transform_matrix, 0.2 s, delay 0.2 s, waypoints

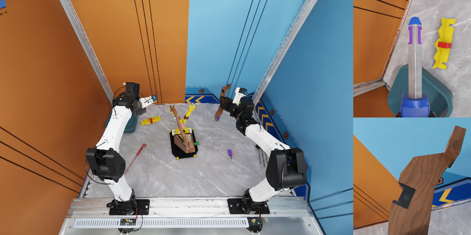R 507 -218 287, 94 30 -16, 15 -79 -59, 30. L 465 267 272, 66 2 -75, -69 -39 -61, 22. Camera -129 51 876, 64 1 -76, 0 -100 -1
right matrix: 0.303 0.151 0.941 0.507 -0.531 -0.793 0.298 -0.218 0.792 -0.590 -0.160 0.287; gripper: 0.030
left matrix: 0.307 -0.688 0.658 0.465 -0.920 -0.390 0.021 0.267 0.242 -0.612 -0.753 0.272; gripper: 0.022

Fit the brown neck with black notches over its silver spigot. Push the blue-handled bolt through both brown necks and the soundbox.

right matrix: 0.262 0.330 0.907 0.447 -0.707 -0.574 0.413 -0.168 0.657 -0.749 0.083 0.357; gripper: 0.000
left matrix: 0.169 -0.535 0.828 0.415 -0.960 -0.281 0.014 0.217 0.225 -0.797 -0.561 0.362; gripper: 0.000
